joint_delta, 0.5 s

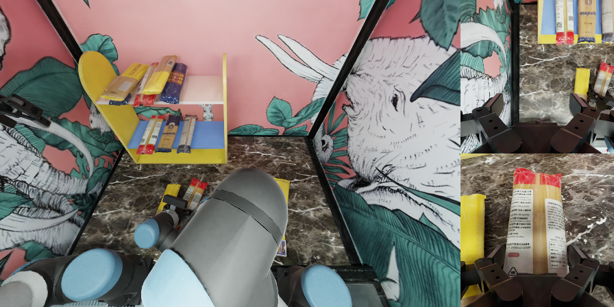R joints -119 -57 123 -168 -128 71, 278 148 19, 62 -16 -77, -25 -97 0, 83. L joints -170 -119 97 -83 -92 6, 290 486 486, 26 1 -97, 6 -100 0, 85. Camera -27 -59 798, 63 3 -77, 6 -100 1

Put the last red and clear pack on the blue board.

R499488500508502498447 L500500500500500500499
